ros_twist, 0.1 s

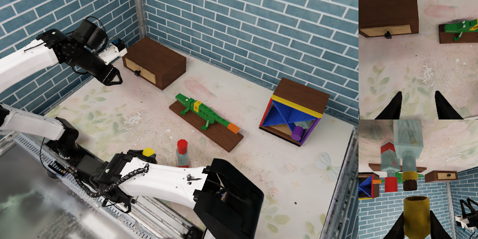R 88 -10 178, 81 23 -54, -25 97 5, 33. L 254 268 215, 52 -9 -85, -18 -98 -1, 50. Camera -164 -296 817, 51 35 -78, 57 -82 0

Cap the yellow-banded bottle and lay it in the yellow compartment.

right_twist: {linear: {x: 0.000, y: 0.000, z: 0.000}, angular: {x: 0.00, y: 0.00, z: 0.00}}
right_gripper: {position: 0.015}
left_twist: {linear: {x: 0.000, y: 0.000, z: 0.000}, angular: {x: 0.00, y: 0.00, z: 0.00}}
left_gripper: {position: 0.050}
